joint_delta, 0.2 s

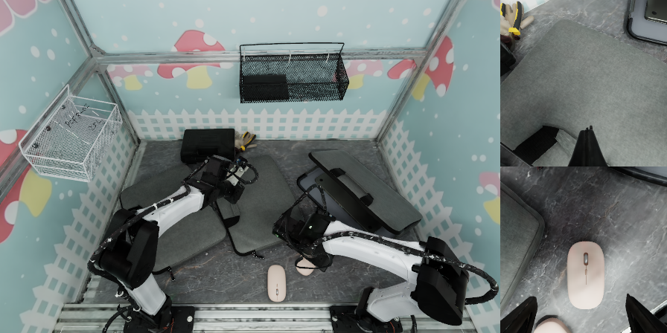R joints 55 82 55 -65 20 94, 177 -155 88, 26 -22 -94, -63 -78 0, 81. L joints -28 97 66 -16 9 10, 395 75 120, 52 -44 -73, -64 -77 0, 0. Camera -124 36 886, 63 0 -78, 0 -100 0

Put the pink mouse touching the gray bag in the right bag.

R498512413613497503501
